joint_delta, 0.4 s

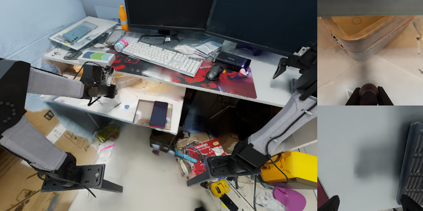R joints -43 114 120 -90 1 -11, 287 -579 211, 8 -6 -100, -53 -85 1, 88. L joints -13 98 44 8 5 4, 405 206 57, 66 -24 -71, -34 -94 0, 26. Camera -89 14 578, 59 -7 -81, -7 -100 3

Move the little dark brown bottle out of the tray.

R500500500500500500499 L499529476542498500474
